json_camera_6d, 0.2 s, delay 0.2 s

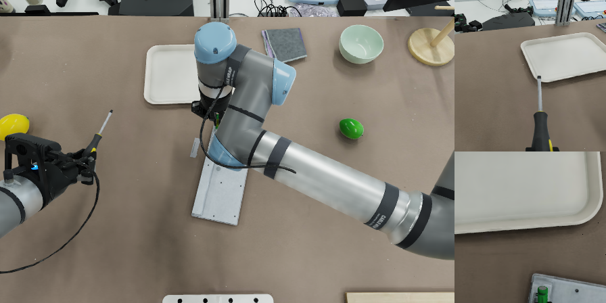R -27 -86 814, 0 36 93, 100 2 0, 9. L -317 9 661, 18 -37 91, 97 25 -9, 24. Camera 789, 1 -36 -93
{"right": {"position": [-0.027, -0.086, 0.814], "rotation": [0.024, -0.932, 0.361, 1.000, 0.025, -0.004], "gripper": 0.009}, "left": {"position": [-0.317, 0.009, 0.661], "rotation": [0.194, -0.898, -0.396, 0.965, 0.247, -0.087], "gripper": 0.024}}

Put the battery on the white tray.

{"right": {"position": [-0.027, -0.114, 0.794], "rotation": [0.022, -0.933, 0.358, 1.000, 0.023, 0.000], "gripper": 0.000}, "left": {"position": [-0.317, 0.009, 0.661], "rotation": [0.193, -0.898, -0.396, 0.965, 0.246, -0.087], "gripper": 0.000}}
